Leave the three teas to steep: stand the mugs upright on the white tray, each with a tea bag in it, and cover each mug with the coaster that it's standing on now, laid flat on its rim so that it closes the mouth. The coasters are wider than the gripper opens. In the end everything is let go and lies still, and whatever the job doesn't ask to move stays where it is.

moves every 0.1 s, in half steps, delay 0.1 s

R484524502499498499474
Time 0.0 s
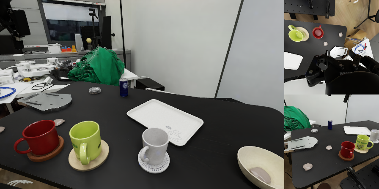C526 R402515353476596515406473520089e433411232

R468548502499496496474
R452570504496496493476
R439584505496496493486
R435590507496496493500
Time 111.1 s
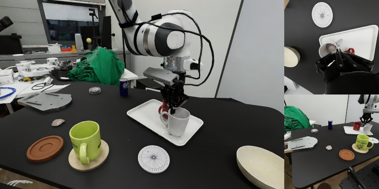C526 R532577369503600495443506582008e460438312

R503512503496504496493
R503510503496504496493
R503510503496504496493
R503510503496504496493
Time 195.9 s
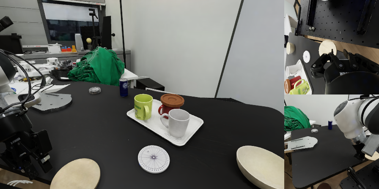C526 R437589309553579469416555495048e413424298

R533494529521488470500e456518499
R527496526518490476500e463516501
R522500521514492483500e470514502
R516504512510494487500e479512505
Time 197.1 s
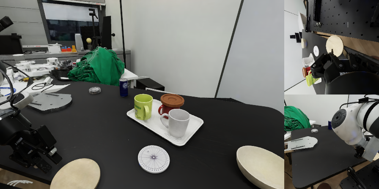C526 R442588314569570482428570497048e406427297

hold
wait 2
R494508477
R489514459
R489516456
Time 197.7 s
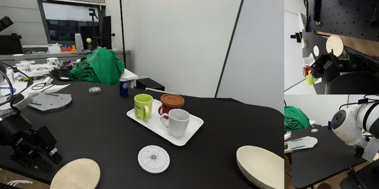C526 R442588313569570482428570497048e405427298

R495524456
R502530463
R505532469
R505526474
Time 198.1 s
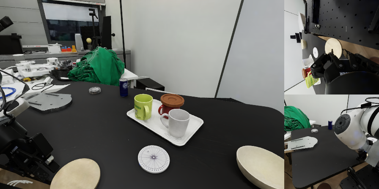C526 R443591309569570483429570497048e402430299

R507522481
R507520487
R508520491
R508520491
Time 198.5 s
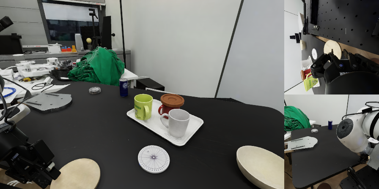C526 R444593307569570483429570497048e401432300

R508522494
R508522494
R504518496
R501514496
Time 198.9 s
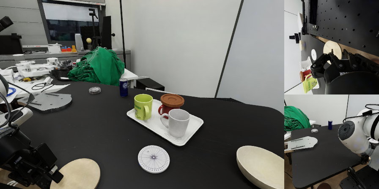C526 R446596306569570482429570497048e400434302

R497510497
R497508497
R496506499
R497506497
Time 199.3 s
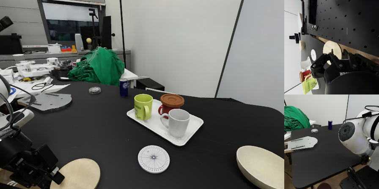C526 R446596306569570482429570497048e399435303

R497504497
hold
hold
hold
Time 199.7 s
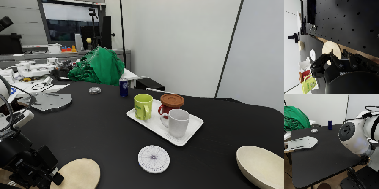C526 R445597306569570482428569497048e399435303

hold
R501500499500500500460
R501500499500500500460
R501500499500500500460
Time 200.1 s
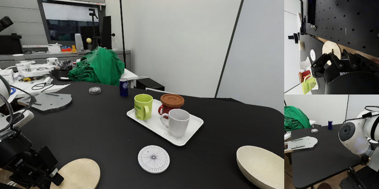C526 R445597306569570482428569497040e399435303

R501500499500500500465
R500500500500500500475
R501500499500500500475
R501500499500500500475
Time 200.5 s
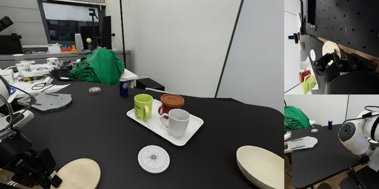C526 R446597306569570483428570497025e399435303

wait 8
R506478503
R513456504
R520426517
R525400526
R528374546499498501478
R531358557499498504481
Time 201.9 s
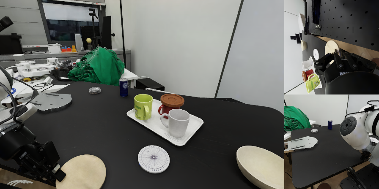C526 R450589309570569483430571498017e405428298

R519388543497498506484
R509420522497500506486
R501452501497500503488
R500472492496498501489
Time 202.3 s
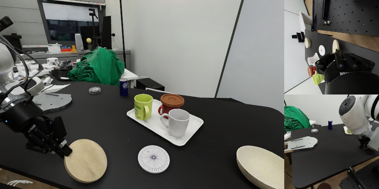C526 R452578316568571483428569499011e415419290

R500480492496498499489
R501480496496498499489
R499482499
R497486500
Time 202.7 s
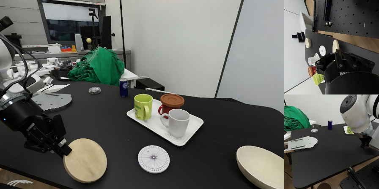C526 R453576315569570483428570497011e417418288

R496492499
R494496497
R496500496
R497502497
